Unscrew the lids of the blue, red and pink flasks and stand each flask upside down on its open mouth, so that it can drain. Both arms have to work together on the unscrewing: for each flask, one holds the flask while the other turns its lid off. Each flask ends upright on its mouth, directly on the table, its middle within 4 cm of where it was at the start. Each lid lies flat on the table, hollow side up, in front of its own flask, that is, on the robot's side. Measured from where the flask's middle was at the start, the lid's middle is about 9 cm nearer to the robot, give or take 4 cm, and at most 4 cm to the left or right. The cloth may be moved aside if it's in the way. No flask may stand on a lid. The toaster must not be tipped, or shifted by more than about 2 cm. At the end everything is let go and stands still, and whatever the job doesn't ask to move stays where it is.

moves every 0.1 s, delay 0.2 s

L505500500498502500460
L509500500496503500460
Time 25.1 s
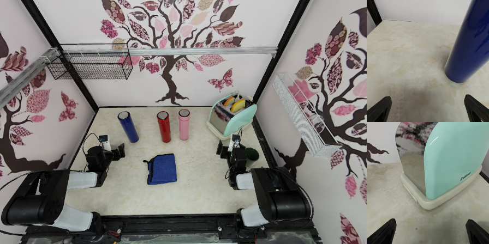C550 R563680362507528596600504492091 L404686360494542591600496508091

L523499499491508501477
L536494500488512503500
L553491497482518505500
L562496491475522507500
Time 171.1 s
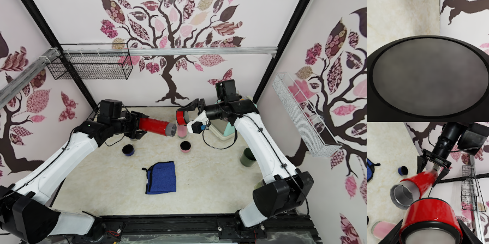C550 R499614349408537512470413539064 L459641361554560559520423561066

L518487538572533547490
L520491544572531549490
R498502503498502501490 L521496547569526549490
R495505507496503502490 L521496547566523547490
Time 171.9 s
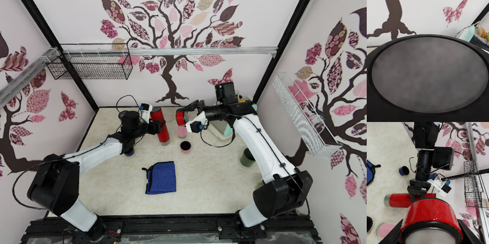C550 R498618351408537514474416547064 L470657380555538574583471453066

R469507529479521523490 L503495511520503506490
R470500526479522527490 L500503506514501503490
R474492517478520532490 L499508503510500501490
R476483510478518536490 L499509502508500501490
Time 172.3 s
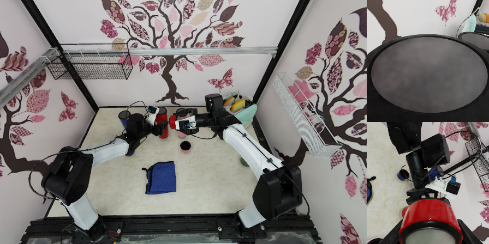C550 R490631356407531521493430571064 L473661385555531577582495443066

R482475500478514540490 L499504503507500500490
R486468491477512544490 L500500502507500499490
R493463483479507544490 L499502501505500500490
R498459477480504544490 L499504500504500500490
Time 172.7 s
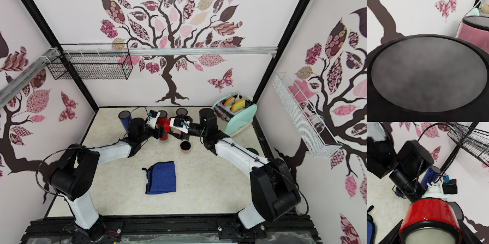C550 R483638357406515531522458588064 L472667385555530578582497443066

R502456478486502539490 L499504500503500501490
R505456480490500535490 L498504500
R505460487496500526490 L498504500
R505467492500501519490 L498503500
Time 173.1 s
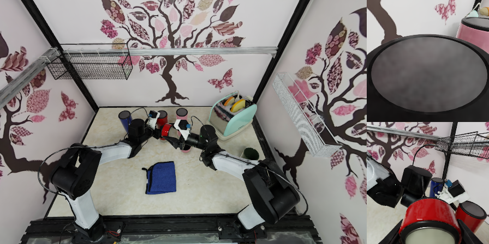C550 R481637349407493535535492593064 L473667385556527579582498443066

R504474496503501512490 L498504500502500501526
R503481498503502508490 L498504499502500501526
R502485499504502506490 L498504499501500501523
R501487499504502505490 L498507499
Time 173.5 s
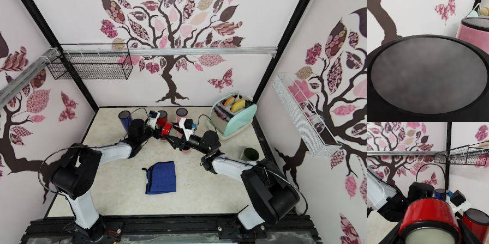C550 R482632347408481535535503594064 L473666385556526579582498443078

R501488499504502504490 L498508498
R501489499504502503490 L498508498
R501490499504502503490 L498508498
R501490499504502503490 L498508498
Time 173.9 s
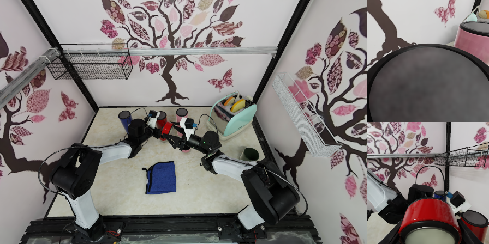C550 R482631347409480535535504593064 L473666385556525579582499443090

R500491500504502503490 L496506496
R500491500504502503490 L494504493
R500490500504502503490 L486495484501499501500
R500491500504502503490 L480484476
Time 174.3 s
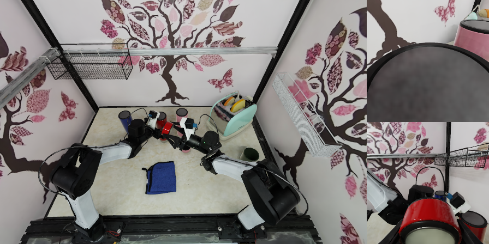C550 R482630347409480535535504593064 L472667385556526579582499443090

R500491500504502503490 L476470468505500498500
R500490500504502503490 L474459467507500497500
R500491500504502503490 L477458463503500492500
R500490500504502503490 L482463459498501489500
